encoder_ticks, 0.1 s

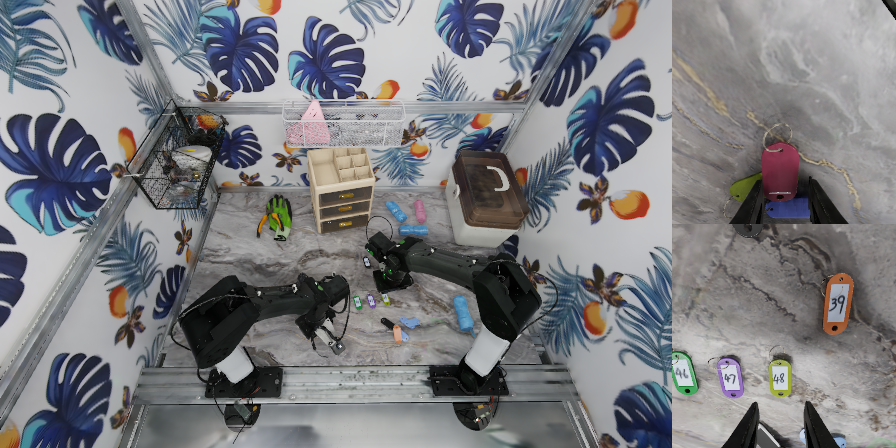R joints 39 101 66 -51 4 27, 259 -108 61, 9 0 -100, 22 -98 2, 33. L joints -53 92 45 -43 -1 87, 148 116 16, 0 2 -100, -65 76 1, 33. Camera -131 62 892, 62 -1 -79, -1 -100 0
2493,3195,2802,1469,2095,2350,33,1448,3093,2559,1562,2041,3039,33

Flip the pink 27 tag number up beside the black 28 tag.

2493,3195,2803,1469,2095,2350,35,1447,3096,2554,1567,2042,3039,31
